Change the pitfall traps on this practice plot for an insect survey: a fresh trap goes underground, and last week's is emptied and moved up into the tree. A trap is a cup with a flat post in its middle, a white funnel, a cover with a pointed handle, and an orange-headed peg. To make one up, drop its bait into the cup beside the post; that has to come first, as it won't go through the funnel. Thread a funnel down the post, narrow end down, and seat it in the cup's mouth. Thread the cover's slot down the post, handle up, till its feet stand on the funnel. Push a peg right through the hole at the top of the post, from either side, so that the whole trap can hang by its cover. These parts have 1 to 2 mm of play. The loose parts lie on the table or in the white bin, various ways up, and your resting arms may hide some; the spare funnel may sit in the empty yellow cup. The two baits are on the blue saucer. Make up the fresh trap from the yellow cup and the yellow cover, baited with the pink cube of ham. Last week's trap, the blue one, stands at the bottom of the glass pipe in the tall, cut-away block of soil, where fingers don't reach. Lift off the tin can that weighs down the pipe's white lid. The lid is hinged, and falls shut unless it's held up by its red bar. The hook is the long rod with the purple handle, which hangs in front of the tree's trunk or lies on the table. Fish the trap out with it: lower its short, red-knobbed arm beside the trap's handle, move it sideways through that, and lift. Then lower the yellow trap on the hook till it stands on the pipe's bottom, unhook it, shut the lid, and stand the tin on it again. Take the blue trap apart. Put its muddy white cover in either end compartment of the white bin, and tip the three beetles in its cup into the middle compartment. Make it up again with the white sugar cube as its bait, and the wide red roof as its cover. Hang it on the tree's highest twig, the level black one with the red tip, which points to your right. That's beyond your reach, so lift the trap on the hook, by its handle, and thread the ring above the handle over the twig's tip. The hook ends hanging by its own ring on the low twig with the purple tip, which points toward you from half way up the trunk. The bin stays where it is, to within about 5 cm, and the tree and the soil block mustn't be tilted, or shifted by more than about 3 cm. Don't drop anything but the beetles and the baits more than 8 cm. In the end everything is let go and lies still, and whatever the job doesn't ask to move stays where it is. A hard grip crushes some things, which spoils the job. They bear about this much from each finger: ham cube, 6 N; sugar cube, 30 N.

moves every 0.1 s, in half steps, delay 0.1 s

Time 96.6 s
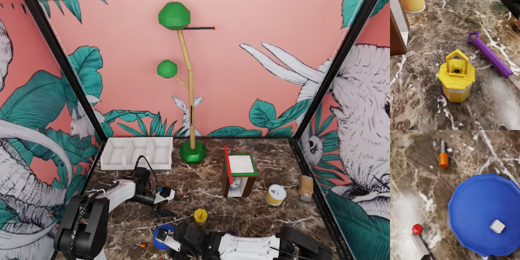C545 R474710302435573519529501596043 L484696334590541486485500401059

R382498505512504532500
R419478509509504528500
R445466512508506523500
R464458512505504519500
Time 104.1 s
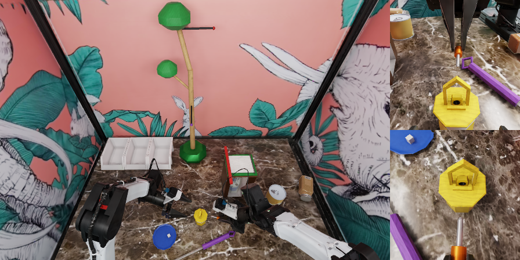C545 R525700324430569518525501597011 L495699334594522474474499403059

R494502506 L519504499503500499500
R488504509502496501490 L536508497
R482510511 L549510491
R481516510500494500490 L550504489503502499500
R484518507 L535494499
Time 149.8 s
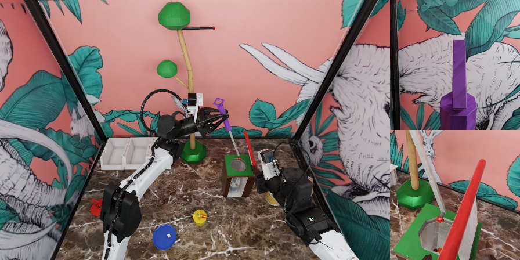C545 R557646353476531592594484530041 L529603372593464503503500400018

hold
L502504501
L517526503498502508490
L530546503497502514490
L543568509495500520490
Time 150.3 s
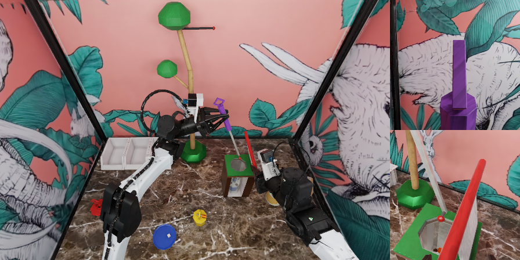C545 R557647353476531592594484530041 L530604372593464502503501400018

L550584513494500527490
L549592519495500529490
L549596523495502529490
L546592519495502529490
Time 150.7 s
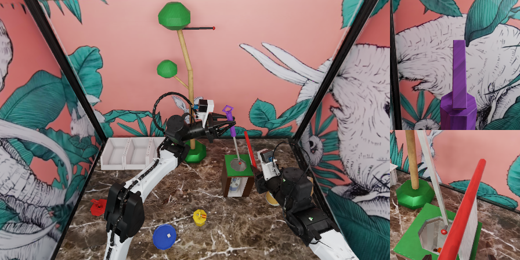C545 R557647353476531592594484530041 L537614373596473504504500400018

L545580514499504527490
L537562503501504523490
L532548500503504520490
L524542498502504517490
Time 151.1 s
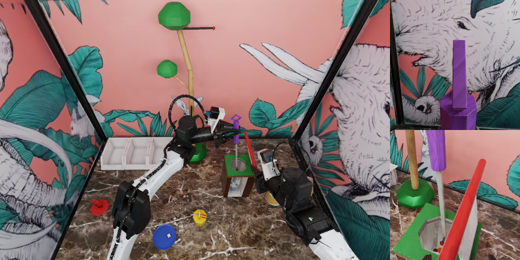C545 R557647353476531592594484530041 L544627377599486505504498400018

L522536498503504515490
L517532498502504513490
L515528497503502511490
L508518498502502508490
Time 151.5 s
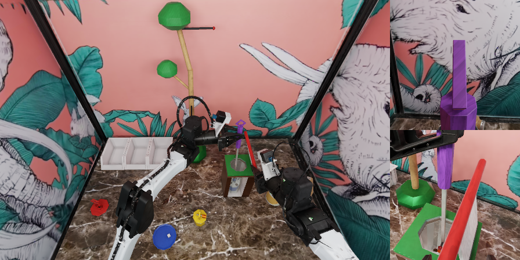C545 R557647353476531592594484530041 L548632377600492504504499400018

L508512498502502505490
L508510498502502505490
L510510499
L510510499502502505490
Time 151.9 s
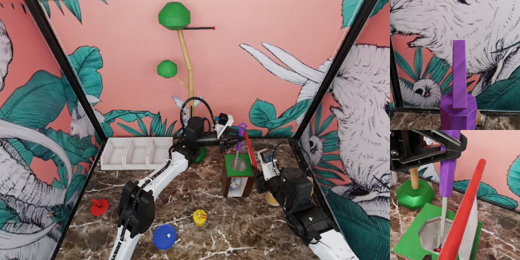C545 R557647353476531592594484530041 L549636377600496504504499400018

L510510499
L508508498
L505502498
L502498497
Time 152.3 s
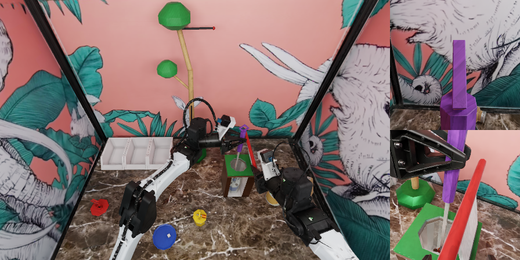C545 R557647353476531592594484530041 L551639377600498504504499400018

L499494497
L499492497
L499492497
L499492497
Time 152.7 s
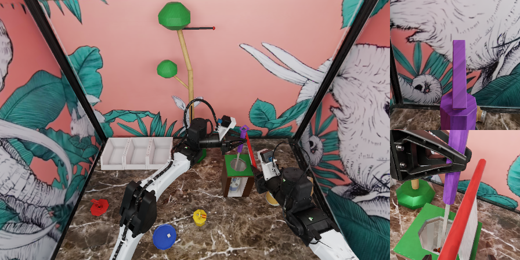C545 R557647353476531592594484530041 L551639377600498504504499400018

L499494497
L499494497
hold
hold
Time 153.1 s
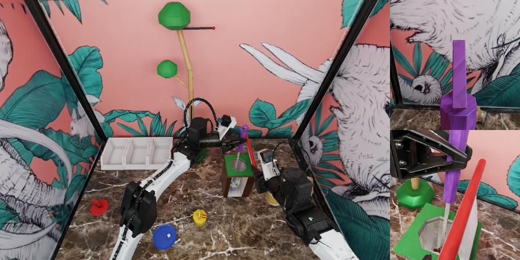C545 R557647353476531592594484530041 L551639377600498504504499400018

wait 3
L498498496
L498496492503502499490
L498496487
L495498484
L497498480
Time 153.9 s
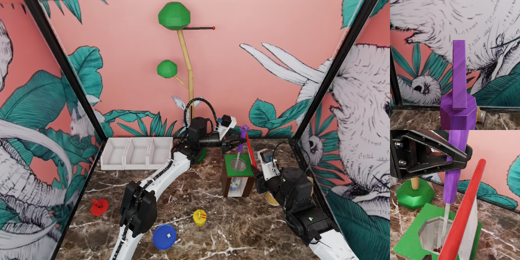C545 R557647353476531592594484530041 L551639376600498503503499400018

L496490475
L496486470500500500490
L497488469
L500488472
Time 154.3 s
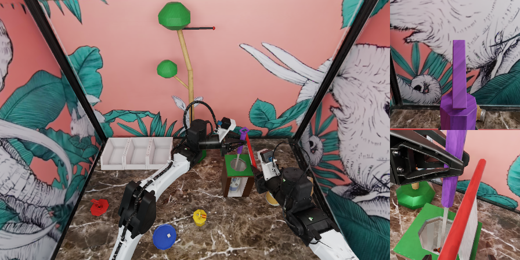C545 R557647353476531592594484530041 L551640375600498503503501400018

L499488477
L499488481495500502490
L496488482495500502490
L496488482495500502490
L496488482495500502490
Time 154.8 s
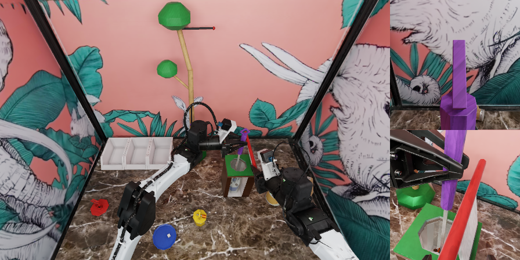C545 R557647353476531592594484530041 L551640374600498502502502400018

L497488485
L497482489
L499484490
L498488492
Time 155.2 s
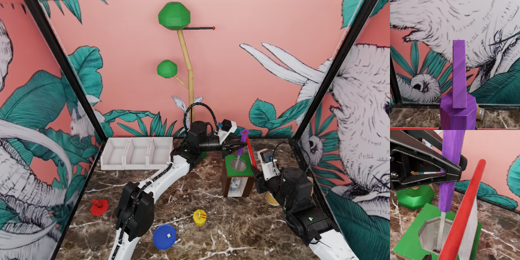C545 R557647353476531592594484530041 L551640373600499504504501400018

L500494496
hold
L497500505
L497498505
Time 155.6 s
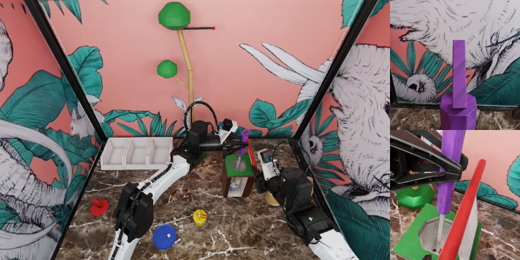C545 R557647353476531592594484530041 L551639371600499503503499400018

L497498505
L497498505
L498498503
hold
L499496506
L500494509500500500490
L501488510
L501482510501500498490
L500490512
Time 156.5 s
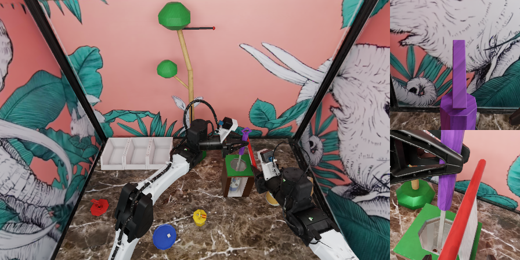C545 R557647353476531592594484530041 L551635371600498502502501400018

L498498512
L488488509496500495490
L475478507498500487490
L466470504498500483490
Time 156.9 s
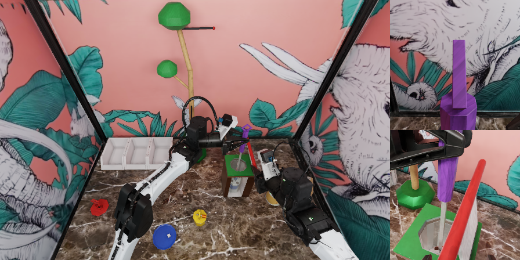C545 R557647353476531592594484530041 L551632371600496501501501400018

L459460500499500481490
L454426492502500476490
L448398486507500472490
L445386483508500470490
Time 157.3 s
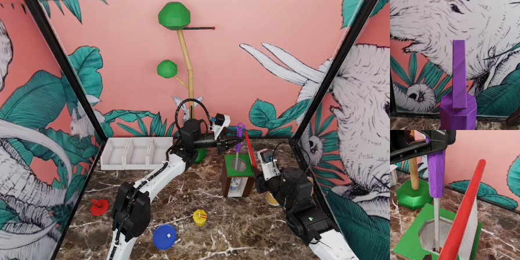C545 R557647353476531592594484530041 L546631372599490502502496400018

L444388485508500470490
L443396486505500471490
L446408490501500473490
L445414492500500472490
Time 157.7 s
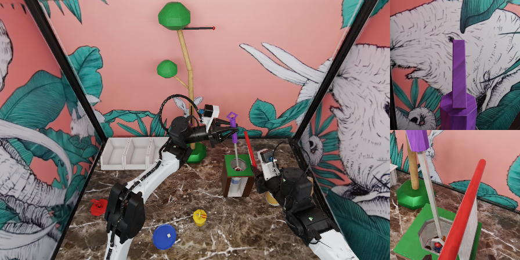C545 R557647353476531592594484530041 L539618371598478501501499400018

L444414493500500472490
L442410492498500471490
L439406493499498469490
L439398493500498468490
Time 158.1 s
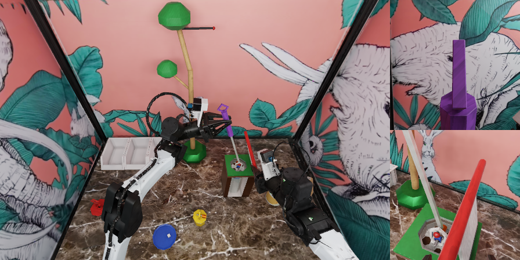C545 R557647353476531592594484530041 L531608371594467500499498400018

L438390492502496464490
L438388492502494464490
L441400499501494466490
L456428505499494474490
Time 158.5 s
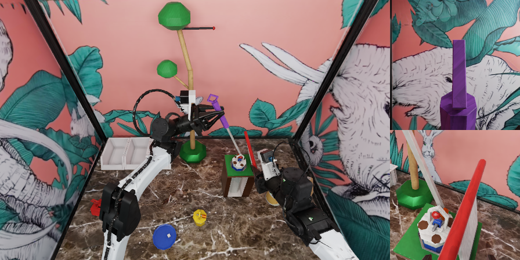C545 R557647353476531592594484530041 L524596370590456498498500400018

L468448507497494480490
L483474513495494485490
L490486517492494491490
L492488518492494491490
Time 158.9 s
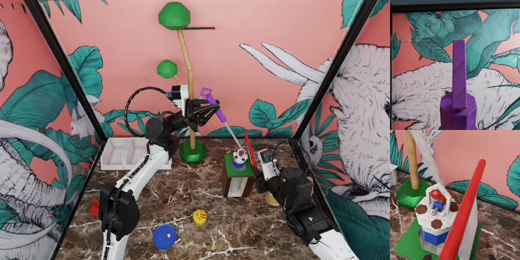C545 R557647353476531592594484530041 L520590368587451497498503400018

L491488520492492491490
L492490518493494492490
L494494515494494494490
L497498510
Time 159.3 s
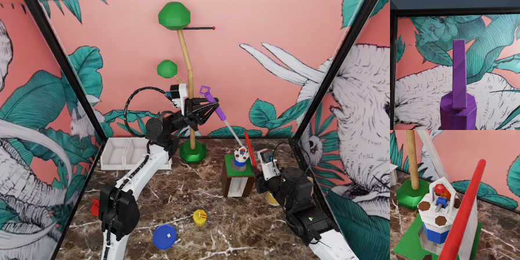C545 R557647353476531592594484530041 L520589369585448500500501400018

L501502507
L502504505
L502504504
L502504501
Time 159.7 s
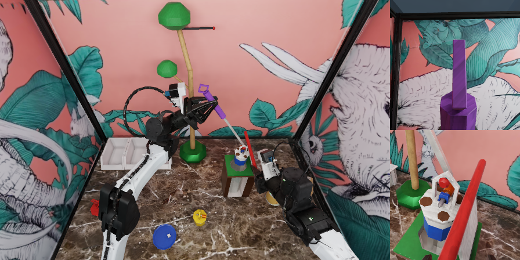C545 R557647353476531592594484530041 L519588370584446502502499400018

L502504501
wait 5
L495492493499498502490
L487482486498496503490
L475466475497492505490
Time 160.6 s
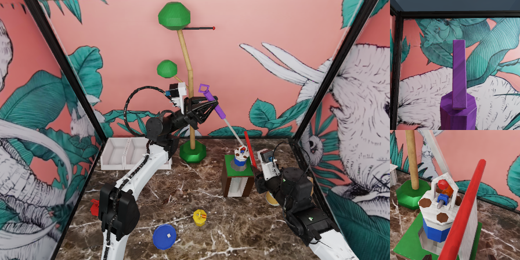C545 R557647353476531592594484530041 L519589371585447503502498400018

L464444459497488505490
L453422441500486504490
L449416436499484506490
L447420440497482505490
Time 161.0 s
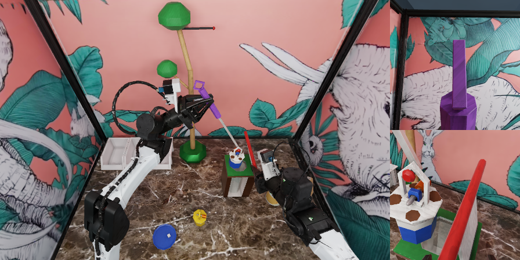C545 R557647353476531592594484530041 L514582366587451508507495400018

L448434450492480507490
L448460459486468513490
L444480466481458517490
L435502465479446520490
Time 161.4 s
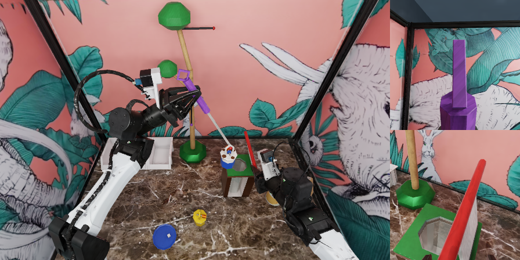C545 R557647353476531592594484530041 L506569355587452516515495401018

L427514463483436522490
L426536467483432522490
L429552476482430524490
L435568489480430523490
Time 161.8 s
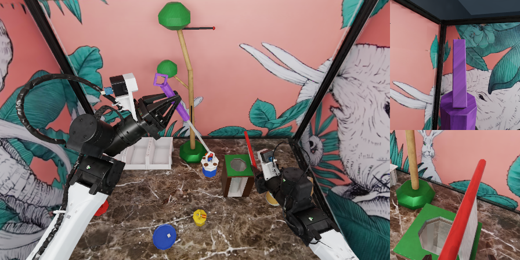C545 R557647353476531592594484530041 L493565345582461542542490410018

L442578492480430523490
L441584494478430522490
L437580494481428521490
L438584492482430520490
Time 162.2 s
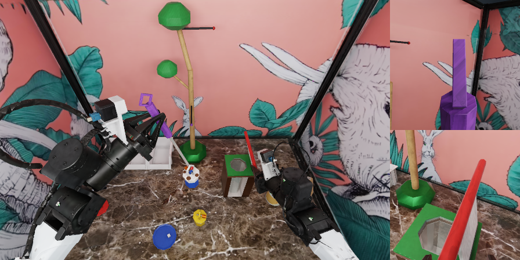C545 R557647353476531592594484530041 L482575338563475573573488433018

L443588491485432519490
L462596499487444515490
L476598505490452513490
L492594518493462508490
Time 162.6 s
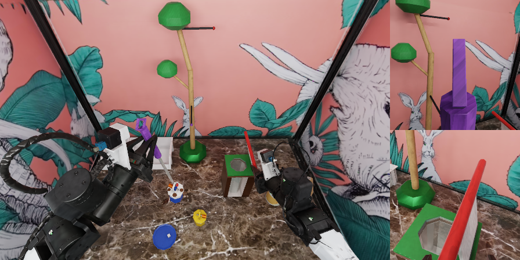C545 R557647353476531592594484530041 L476589334542488590590491457018

L503580523501470503490
L507564529506476497490
L513556530509482492490
L516554532511486488490
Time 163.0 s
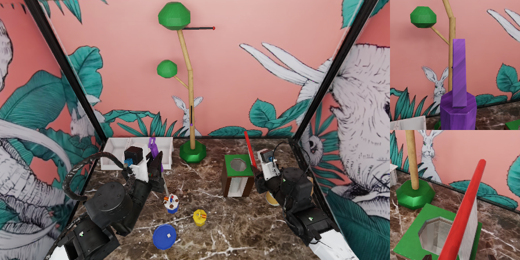C545 R557647353476531592594484530041 L476609338527498596596497473018

L524558534510488490490
L533566535508492493490
L534566533507494495490
L530554524507498495490
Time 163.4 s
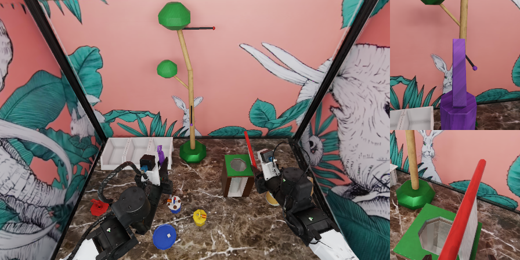C545 R557647353476531592594484530041 L478625343518500598598499482018

L526544515508500493490
L519526506509502492490
L517520503509504492490
L517514498509506492490
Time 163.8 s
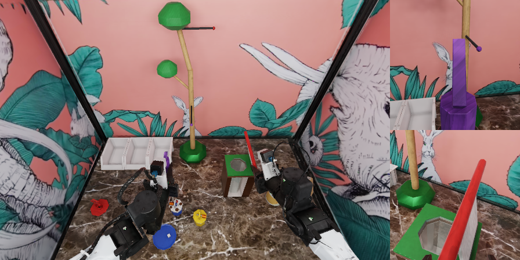C545 R557647353476531592594484530041 L480635346515502599599500485018

L517514498508506493490
L517516498507506495490
L517518498505508498490
L519514499503508499490
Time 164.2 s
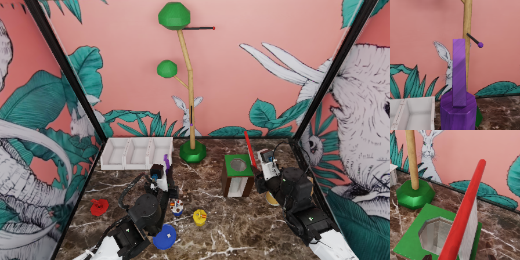C545 R557647353476531592594484530041 L479638346514500599599499486018

L519508499503508499490
L519502499504508498490
L519502499504508498490
L519504499503508499490
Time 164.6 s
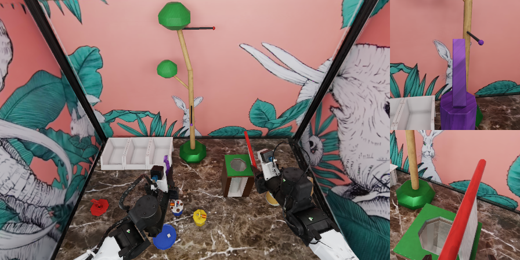C545 R557647353476531592594484530041 L479639346514500599599499486018

L519506499503508499490
L517506498502506501490
L514504496502506501490
L511498497503506499490
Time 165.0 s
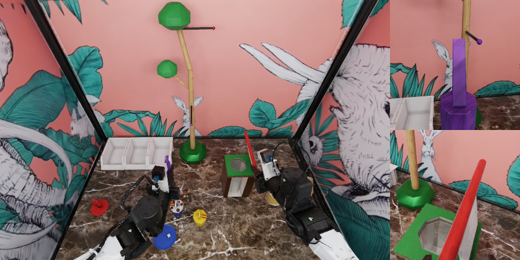C545 R557647353476531592594484530041 L480640347514499599599499486018

L505498498
L503498499
hold
hold
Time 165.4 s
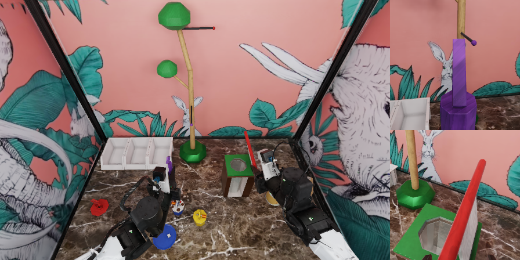C545 R557647353476531592594484530041 L481640346517498599599498483018

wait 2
L494502499
L490502497
L486502497
L482498495
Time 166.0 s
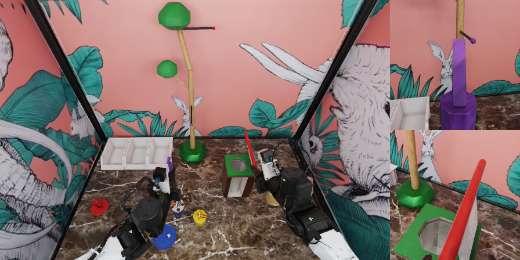C545 R557647353476531592594484530041 L482641346518499598598499482018

L480494495
L476494498500500500490
L477496501
L477502501
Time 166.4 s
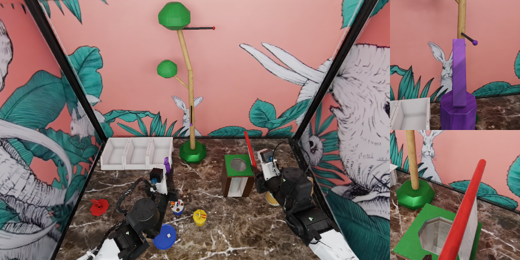C545 R557647353476531592594484530041 L479640345518497598598498482018

L478508502
L477510503
L483508502
L481508501
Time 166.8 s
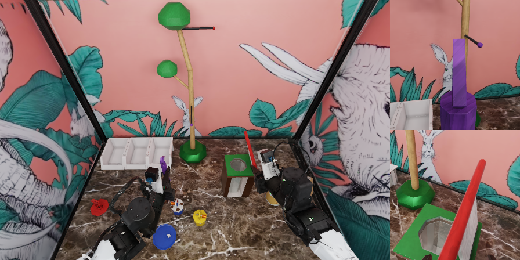C545 R557647353476531592594484530041 L477639346518496598598498482018

L481506501
L478506502
L483506502
L490508501
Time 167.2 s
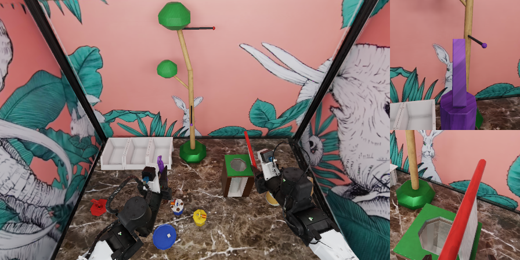C545 R557647353476531592594484530041 L474639346518496598598498482018

L494510499
L494510499
L493510501
L493508501
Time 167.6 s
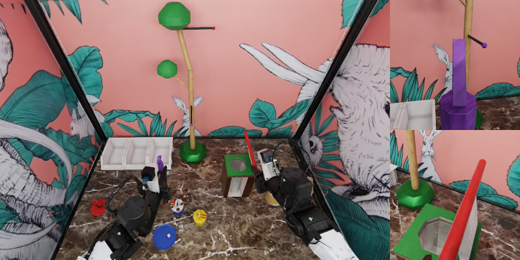C545 R557647353476531592594484530041 L474639346519497598598498481018

L493506501
L494504499
hold
hold
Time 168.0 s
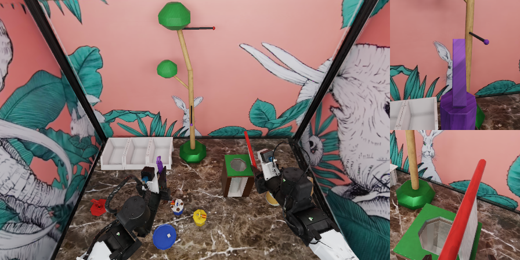C545 R557647353476531592594484530041 L474640346518498598598499481018

hold
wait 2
L500484500497498501490
L499470502493498505490
L510430494497494501490
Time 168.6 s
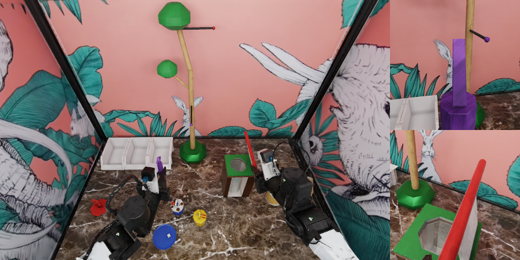C545 R557647353476531592594484530041 L474641346518500598598500482018

L520392486506492494490
L556412465507492492490
L588450454502494497490
L606504452498498499490
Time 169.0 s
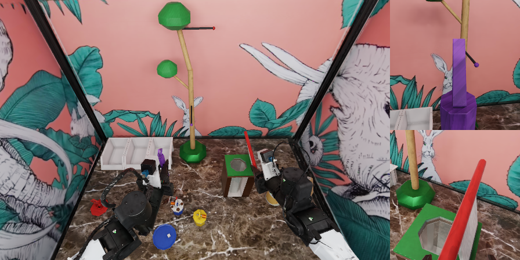C545 R557647353476531592594484530041 L477627344518497598598497482018

L598524457500498496490
L560530475503494495490
L533534487503492495490
L508536498504492498490
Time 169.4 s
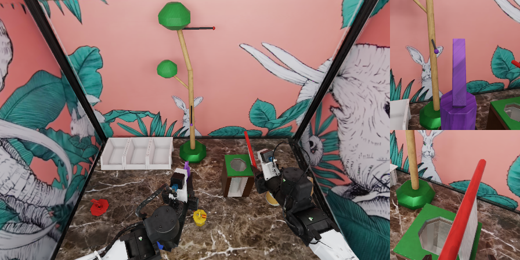C545 R557647353476531592594484530041 L497633335524500597597499476018

L504532500503494499490
L503516499
L504502500
L503496499
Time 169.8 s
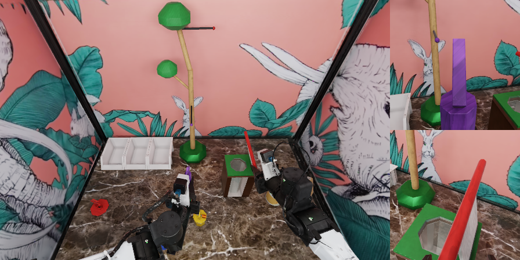C545 R557647353476531592594484530041 L497638335522500598598499478018

L505496498
L505500498
L505500498
L505500498
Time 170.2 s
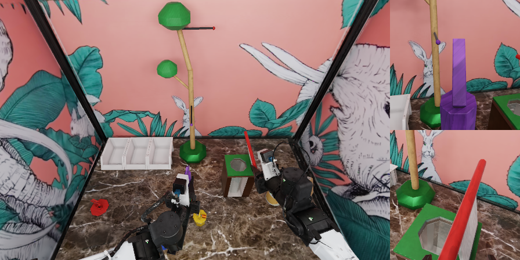C545 R557647353476531592594484530041 L497638335521499598598498479018

hold
hold
hold
hold
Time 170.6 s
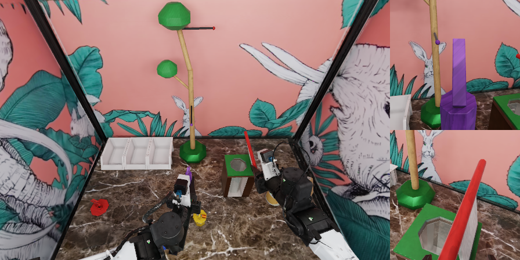C545 R557647353476531592594484530041 L498638335521498598598499479018

hold
L504502500
L507504499499498497490
L510508499
L511508497498498499490
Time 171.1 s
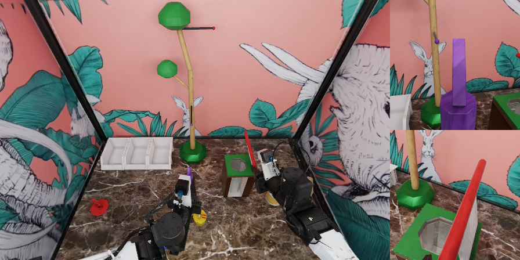C545 R557647353476531592594484530041 L498638335520498598598499480018

L511504497
L513498498
L513494498
L514490499
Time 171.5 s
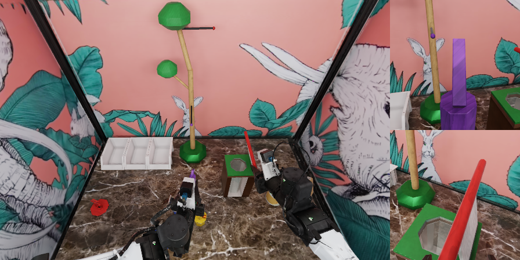C545 R557647353476531592594484530041 L501641334520500598598501480018

L514484499501500494490
L515482497502500492490
L515484497501500494490
L518484496501500494490
